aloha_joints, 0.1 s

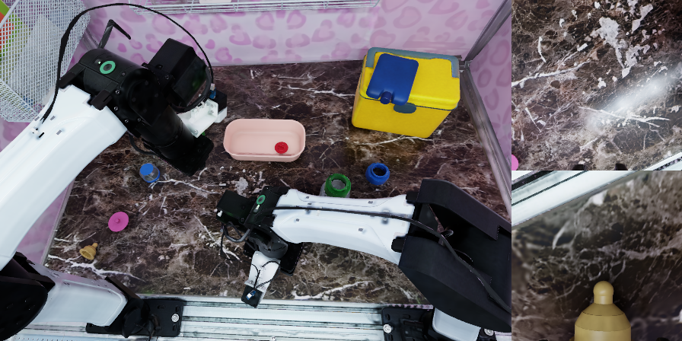R joints 65 111 72 -52 -7 -92, 123 13 31, -12 3 -99, 39 92 -2, 58. L joints -31 89 92 -83 0 3, 258 152 225, 13 -8 -99, -54 -84 -1, 18. Camera -4 -8 699, 46 9 -88, 4 -100 -8
[-0.533, 1.559, 1.610, -1.453, -0.004, 0.047, 0.19, 1.143, 1.939, 1.264, -0.904, -0.115, -1.601, 0.63]

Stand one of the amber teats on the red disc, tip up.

[-0.533, 1.560, 1.610, -1.453, -0.004, 0.047, 0.20, 1.145, 1.947, 1.249, -0.878, -0.119, -1.584, 0.63]
